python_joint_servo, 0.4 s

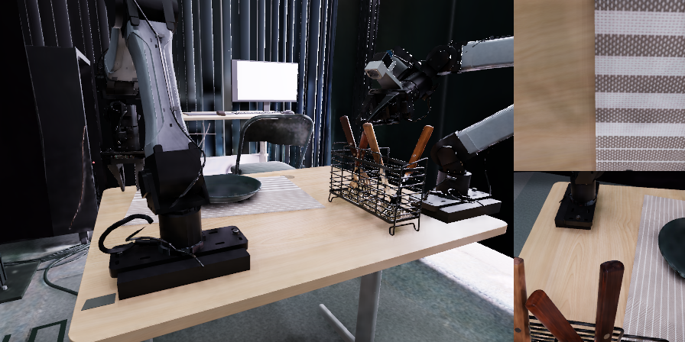R joints 30 37 33 -45 -55 -45, 79 -105 207, -8 90 -43, 99 10 3, 28. L joints 12 108 72 -55 0 20, 326 382 44, -2 0 -100, -15 -99 0, 31. Camera -423 365 249, 89 -38 -24, -39 -92 0
right.servo_j([0.525, 0.642, 0.572, -0.781, -0.954, -0.787])
right.gripper.move(0.028)
left.servo_j([0.208, 1.891, 1.259, -0.953, -0.008, 0.357])
left.gripper.move(0.031)

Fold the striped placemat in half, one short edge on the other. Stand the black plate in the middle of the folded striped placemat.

right.servo_j([0.321, 0.843, 0.717, -1.006, -1.047, -0.898])
left.gripper.move(0.032)
